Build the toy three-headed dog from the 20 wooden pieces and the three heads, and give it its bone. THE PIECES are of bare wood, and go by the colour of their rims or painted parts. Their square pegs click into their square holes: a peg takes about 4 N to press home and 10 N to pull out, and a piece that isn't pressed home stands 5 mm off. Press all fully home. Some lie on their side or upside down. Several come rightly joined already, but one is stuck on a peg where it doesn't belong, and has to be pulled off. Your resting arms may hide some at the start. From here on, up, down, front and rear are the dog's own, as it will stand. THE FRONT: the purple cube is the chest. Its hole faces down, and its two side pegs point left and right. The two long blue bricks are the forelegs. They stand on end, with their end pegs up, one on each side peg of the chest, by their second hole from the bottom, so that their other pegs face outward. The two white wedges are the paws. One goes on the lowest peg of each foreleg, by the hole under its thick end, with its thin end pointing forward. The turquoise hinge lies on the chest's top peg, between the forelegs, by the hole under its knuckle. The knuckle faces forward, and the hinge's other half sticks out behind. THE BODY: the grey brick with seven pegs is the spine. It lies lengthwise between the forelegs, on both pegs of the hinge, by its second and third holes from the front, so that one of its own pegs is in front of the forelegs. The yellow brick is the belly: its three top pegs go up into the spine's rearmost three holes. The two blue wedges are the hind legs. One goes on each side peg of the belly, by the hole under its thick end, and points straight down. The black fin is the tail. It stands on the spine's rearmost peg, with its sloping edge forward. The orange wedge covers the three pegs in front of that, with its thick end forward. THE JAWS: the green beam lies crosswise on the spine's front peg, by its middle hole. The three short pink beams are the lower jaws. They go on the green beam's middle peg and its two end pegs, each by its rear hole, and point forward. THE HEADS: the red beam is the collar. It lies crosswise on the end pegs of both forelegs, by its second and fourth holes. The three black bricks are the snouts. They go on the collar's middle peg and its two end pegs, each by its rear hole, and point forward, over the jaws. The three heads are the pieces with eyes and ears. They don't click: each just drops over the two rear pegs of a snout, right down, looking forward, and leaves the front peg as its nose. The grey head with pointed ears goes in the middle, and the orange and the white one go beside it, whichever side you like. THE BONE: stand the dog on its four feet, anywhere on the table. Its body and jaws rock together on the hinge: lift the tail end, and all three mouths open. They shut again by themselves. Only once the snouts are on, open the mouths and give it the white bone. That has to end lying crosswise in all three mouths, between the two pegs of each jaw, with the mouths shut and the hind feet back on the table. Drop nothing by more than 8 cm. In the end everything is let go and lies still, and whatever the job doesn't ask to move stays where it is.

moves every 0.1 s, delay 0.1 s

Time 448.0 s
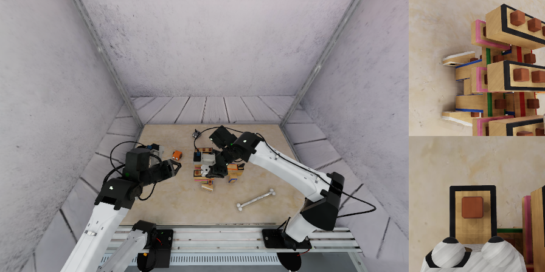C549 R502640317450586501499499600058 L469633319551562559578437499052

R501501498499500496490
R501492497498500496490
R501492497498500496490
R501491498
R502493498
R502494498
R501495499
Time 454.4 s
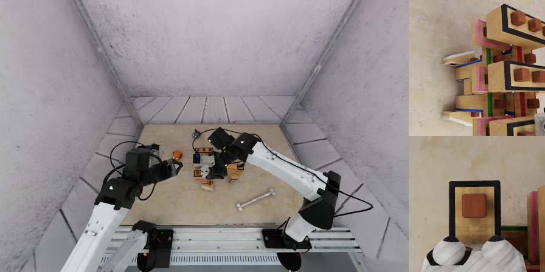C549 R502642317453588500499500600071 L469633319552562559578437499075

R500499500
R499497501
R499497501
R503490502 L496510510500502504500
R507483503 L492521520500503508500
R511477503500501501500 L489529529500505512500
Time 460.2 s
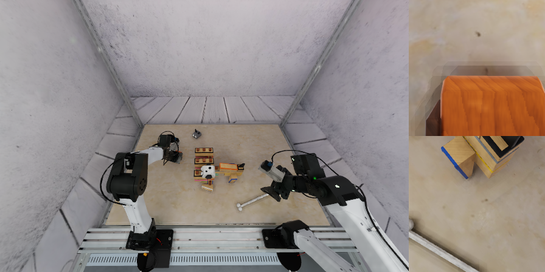C549 R567646308461583539561491579083 L451692369516588545594499467083

L509505508
L509504508
L508501507
L507499505
L506499503
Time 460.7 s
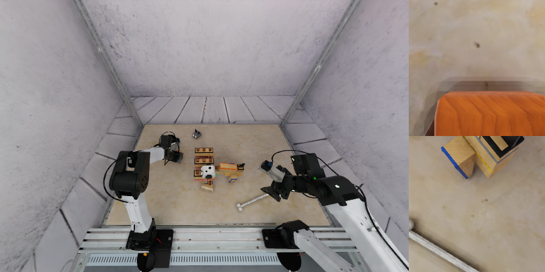C549 R567646308461583539561491579083 L452695371517587546594499467083

L506499503
L506499502
L506499502
L506499502
L504499501
hold
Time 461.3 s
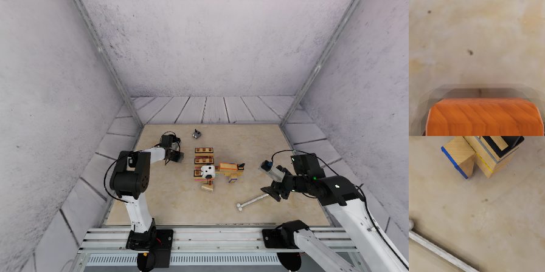C549 R567646308461583539561491579083 L453694371517587547594500466083

hold
hold
L500500500500500500460
L500500500500500500460
L500500500500500500460
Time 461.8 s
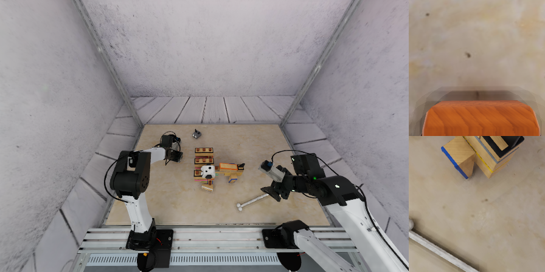C549 R567646308461583539561491579083 L454694371518587547594499466061

L500500500500500500460
L500500500500500500460
L500500500500500500460
L501486500500501500490
L502472501500502501490
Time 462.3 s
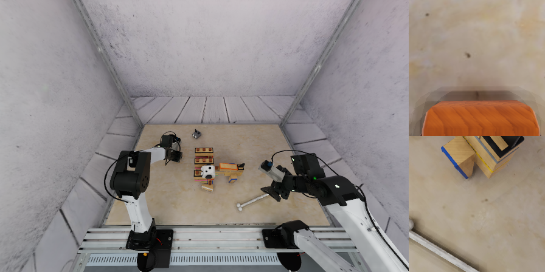C549 R567646308461583539561491579083 L454694371518587547594499466057

L513454504501509502490
L523437508502516502490
L533430506503523503490
L538431500503527503490
L538438489501529504490
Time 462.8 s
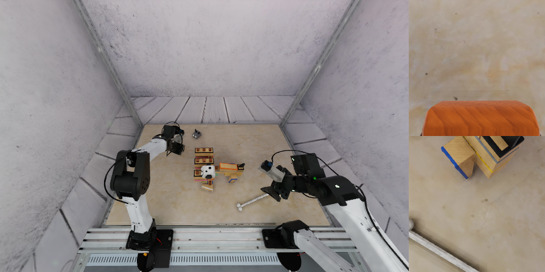C549 R567646308461583539561491579083 L460678378522586547589502454057

L538442482499529504490
L539440478500530504490
L540437477501530504490
L541439471501530503490
L541442467500530503490
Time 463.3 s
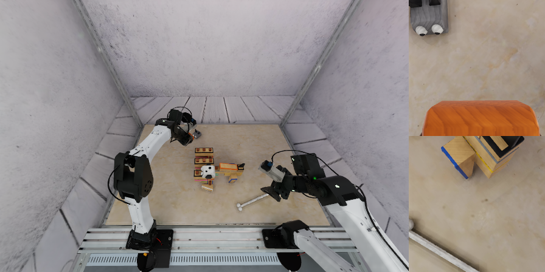C549 R567646308461583539561491579083 L476654378533584543568510428057

L536453462499530503490
L531462459497530504490
L522477456495530504490
L517484456493531504490
L515493453490529503490
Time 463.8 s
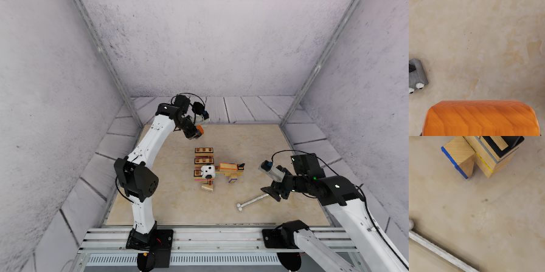C549 R567646308461583539561491579083 L490632369544583535539517410057

L515498454489527502490
L514502455488523501490
L512506460489518500490
L509507466490514499490
L507507471491512499490
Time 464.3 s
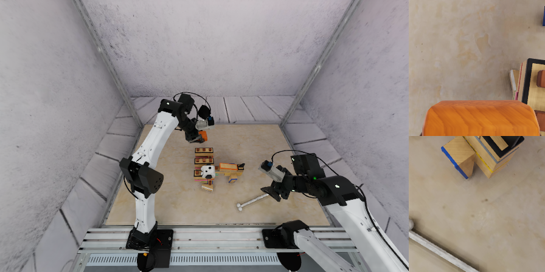C549 R567646308461583539561491579083 L495631358547587516514510402057

L506507474492510498490
L506506477492509498490
L506506478493508498490
L506503479494507498490
L506504479493507498490
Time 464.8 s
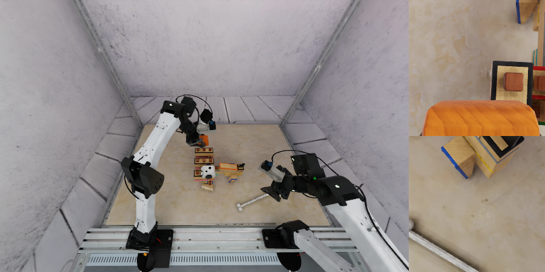C549 R567646308461583539561491579083 L497633353548587508506505400058

L505502480494506498490
L503500483495505498490
L502500485495504498490
L502499486496504498490
L502498487496503498490
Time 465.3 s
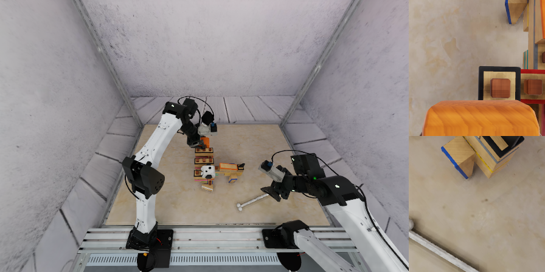C549 R567646308461583539561491579083 L498635352548587505503504400058

L502499487496503498490
L501498489497503498490
L500497491498502499490
L500495494
L499495497
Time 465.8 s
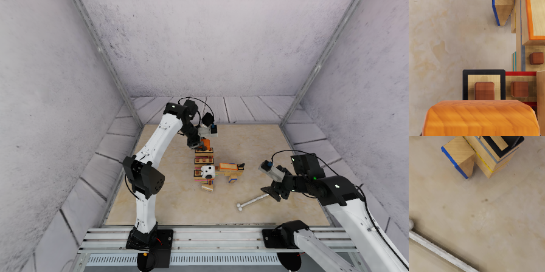C549 R567646308461583539561491579083 L498636349549587500501499400058

L499495498
L499495499
L499496500
hold
hold
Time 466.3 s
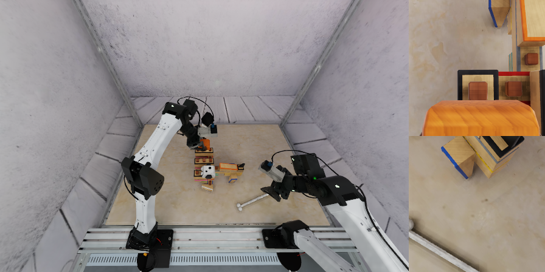C549 R567646308461583539561491579083 L498634348550587500500500400058

hold
L505503501
L509505502
L511507502
L509507502
L507509504
L506509506
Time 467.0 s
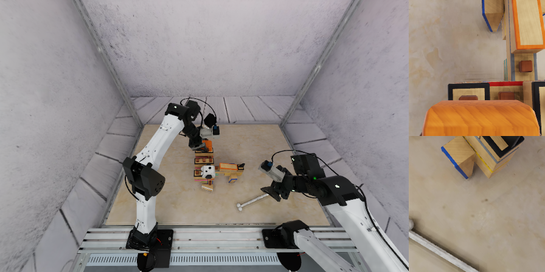C549 R567646308461583539561491579083 L501635347550587499498500400058

L506511506500497500490
L506509506
L504508506
L503504506
L502503505
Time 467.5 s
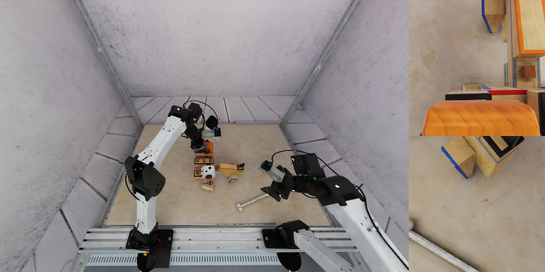C549 R567646308461583539561491579083 L503639347550587498499498400058

L501501504
L501500504
L501499504
L501499504
L500500503
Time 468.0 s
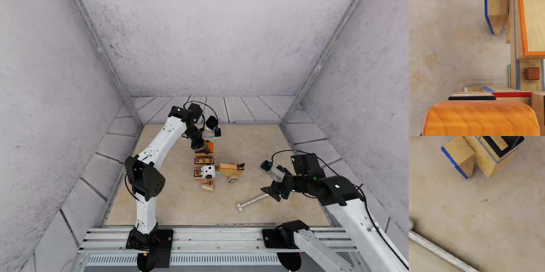C549 R567646308461583539561491579083 L503639348550586499500499400058

hold
hold
hold
hold
hold
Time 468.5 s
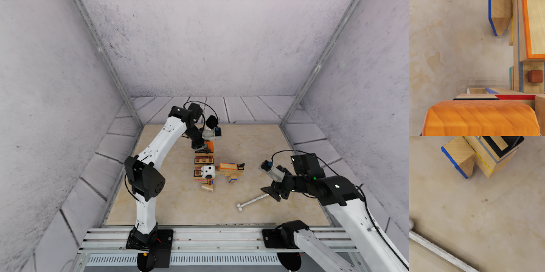C549 R567646308461583539561491579083 L503639348550586500501499400058

hold
L498501502
L497501504500499500490
L498501504
L498501503
L499501503
L498502503
L498502503
L498502502
L499503501
L500503501
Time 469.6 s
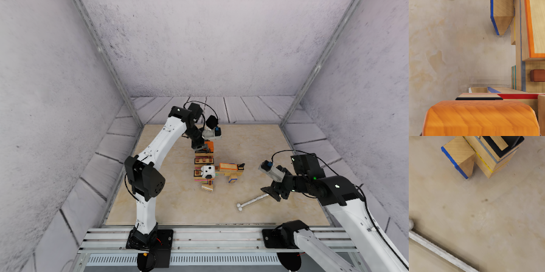C549 R567646308461583539561491579083 L503639348550587500501500400058

L500502501
hold
L500502501
L499503500
L499506500
L500507500
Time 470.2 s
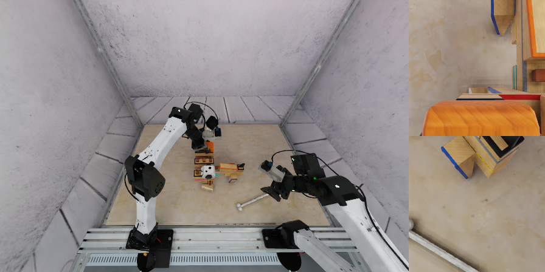C549 R567646308461583539561491579083 L503640348550587500501499400058

L500506501
hold
hold
hold
hold
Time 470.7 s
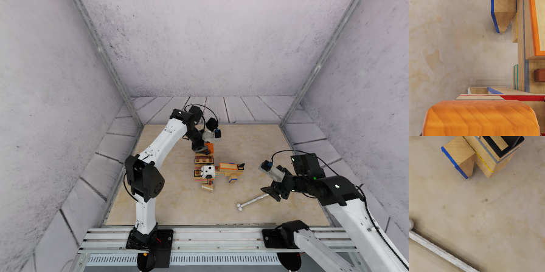C549 R567646308461583539561491579083 L503643349550587500501499400058

hold
L499499500500500500527
L499499500500500500527
L499499500500500500523
hold
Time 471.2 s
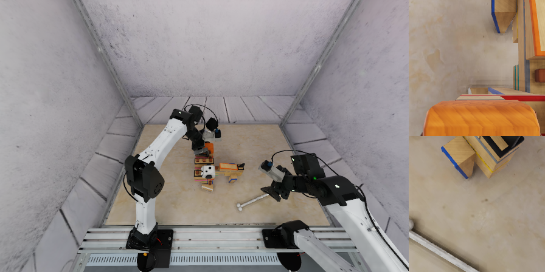C549 R567646308461583539561491579083 L503643349550587500501499400083

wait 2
L494490500
L489480500
L482471504501498500500
L478471505501497500500
L472485510500494501500
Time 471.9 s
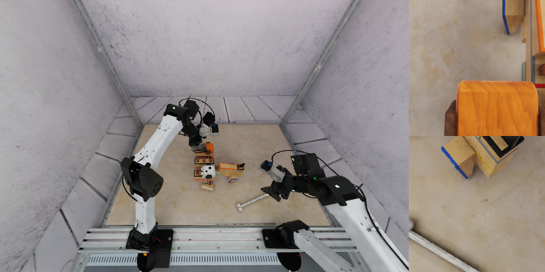C549 R567646308461583539561491579083 L500633351552585506504505400083

L469496516500491501500
L474504516499492502500
L475505522501491501500
L476506527503489500500
L474507532504487499500
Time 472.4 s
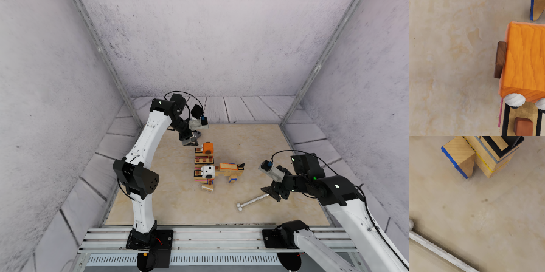C549 R567646308461583539561491579083 L488629357551585514515507401083

L481516538503485498500
L491521540502484497500
L499525543501484496500
L503521535501488496500
L502528538499487495500
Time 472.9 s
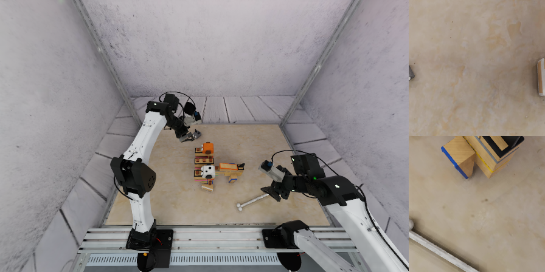C549 R567646308461583539561491579083 L482633368550583526533510406083

L501537540498486495500
L501544545497484494500
L501537536497487495500
L501536537498486495500
L500536538499485494500
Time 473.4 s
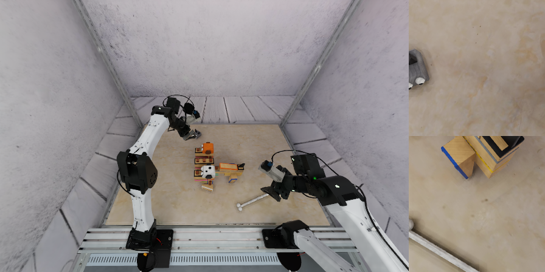C549 R567646308461583539561491579083 L482642379550580533548506412083

L500540541499484493500
L498548543498483492500
L497550543497482491500
L497547541498482491500
L496546539500484492500
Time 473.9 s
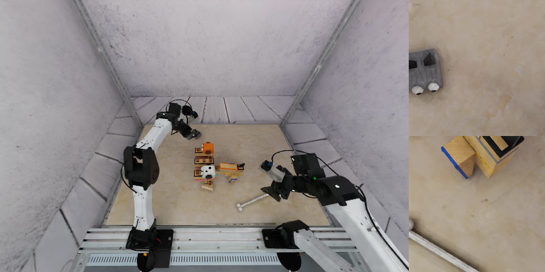C549 R567646308461583539561491579083 L481656391550576541565498424083

L495546538502487494500
L494546536503489496500
L494539530503491497500
L495537524503493499500
L495533521503495500500
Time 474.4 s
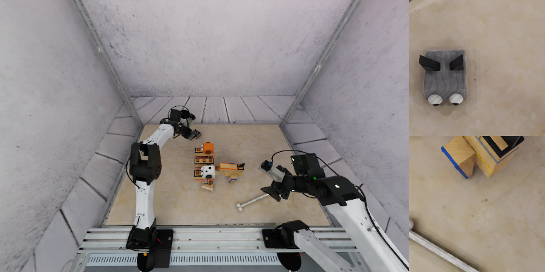C549 R567646308461583539561491579083 L479667400549573548573495432083

L495533519503496501500
L495534517502497501500
L495533513501497501500
L496531512
L496529510
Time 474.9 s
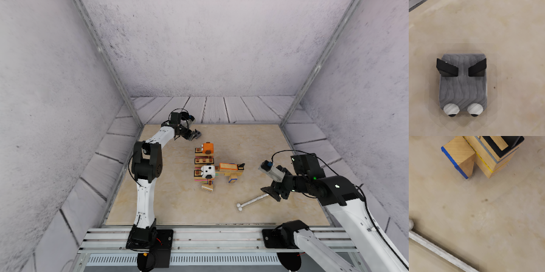C549 R567646308461583539561491579083 L478673405548571552575498434083

L496528510500498501500
L496528509
L496528509500498501500
L497527507
L498525506
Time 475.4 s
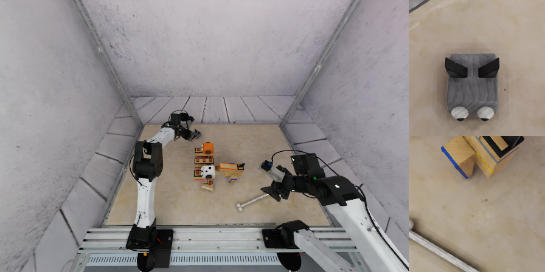C549 R567646308461583539561491579083 L477676407547570554576499434083

L498523504
L498522504
L498522503
L499523503
L499520502
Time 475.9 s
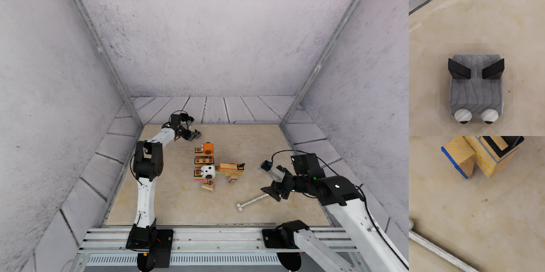C549 R567646308461583539561491579083 L477678408547570554576500435083

L499513501
L500504501
L500497501
L501496501
L501497500
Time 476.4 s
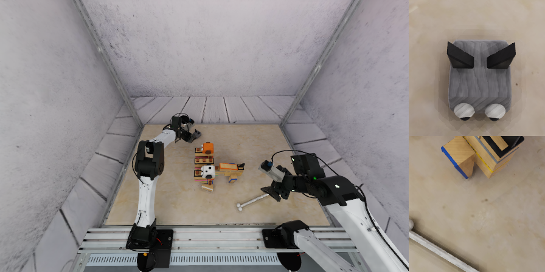C549 R567646308461583539561491579083 L476682408546571554576499436083

L500498500
L500498500
L500498499
L500498500
L500498500
L501498500
L500498500
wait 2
L507506505500501500488
L513512510500502500488
L517516513500503500494
L516520512
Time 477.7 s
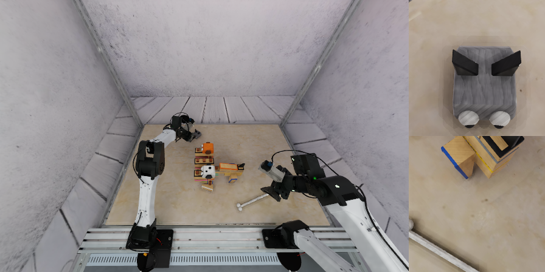C549 R567646308461583539561491579083 L476683410546570554576500436072

L516520508
L515516506
L512511505
L510509504
L510510504
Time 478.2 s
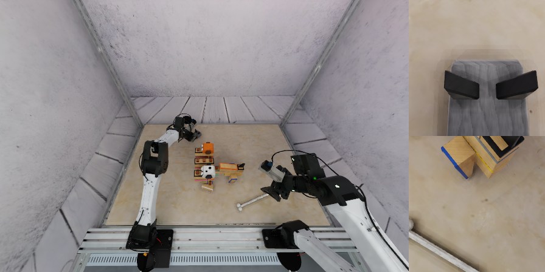C549 R567646308461583539561491579083 L480688414547570554575500434072

L510512504
L511513504
L511513503
L509510501
L507508500
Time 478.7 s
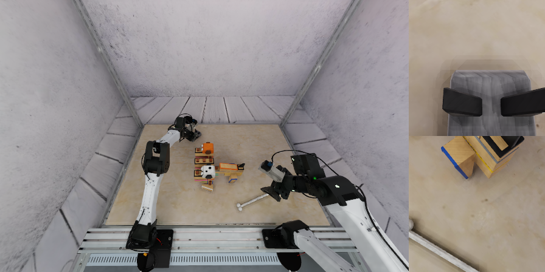C549 R567646308461583539561491579083 L481690416547570554576500434072

L506507499
L506506499
L506506499
L506506499
L506506499
L504505499
L502503500
